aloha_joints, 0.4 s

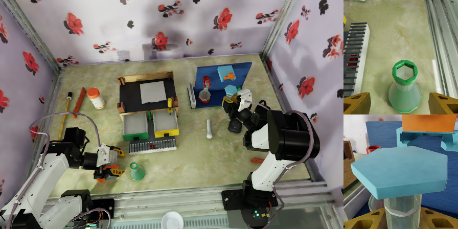R joints -11 99 20 75 -35 -3, 388 -282 122, 91 40 -8, 40 -91 -1, 25. L joints -3 57 30 -59 59 87, 130 157 116, 1 -86 -52, -100 -1 -1, 50. Camera -117 -19 841, 52 -2 -85, -7 -100 -2
[-0.050, 0.999, 0.523, -1.026, 1.031, 1.514, 0.54, -0.185, 1.736, 0.343, 1.302, -0.604, -0.045, 0.27]

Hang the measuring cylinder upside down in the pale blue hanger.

[-0.046, 1.001, 0.522, -1.046, 1.048, 1.519, 0.54, -0.185, 1.736, 0.344, 1.311, -0.592, -0.051, 0.00]
